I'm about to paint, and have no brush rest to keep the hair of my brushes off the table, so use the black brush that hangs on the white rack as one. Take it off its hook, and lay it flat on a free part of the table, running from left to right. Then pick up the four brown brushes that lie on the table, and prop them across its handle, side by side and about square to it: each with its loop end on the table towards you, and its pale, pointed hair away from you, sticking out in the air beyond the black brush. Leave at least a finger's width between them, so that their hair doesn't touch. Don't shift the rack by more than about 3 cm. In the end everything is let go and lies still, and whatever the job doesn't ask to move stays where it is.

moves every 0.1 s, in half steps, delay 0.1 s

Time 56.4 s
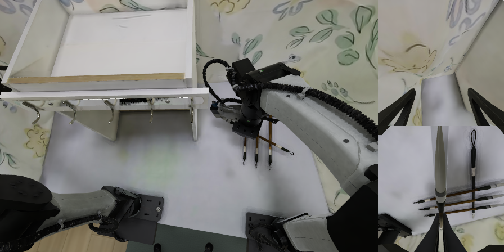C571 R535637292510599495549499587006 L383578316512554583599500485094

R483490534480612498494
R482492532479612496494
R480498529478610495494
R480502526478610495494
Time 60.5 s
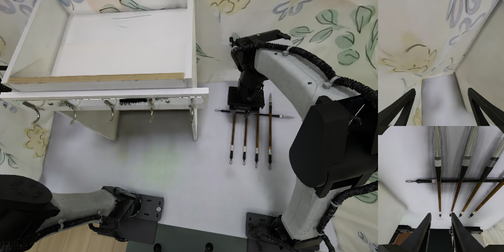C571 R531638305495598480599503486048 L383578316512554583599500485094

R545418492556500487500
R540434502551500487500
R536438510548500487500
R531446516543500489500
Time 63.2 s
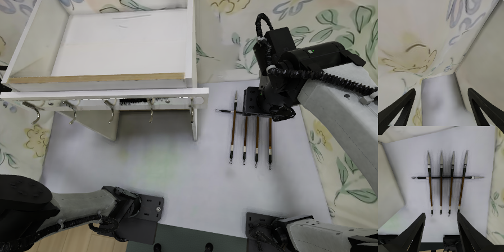C571 R540621301502599516599500487059 L383578316512554583599500485094

done
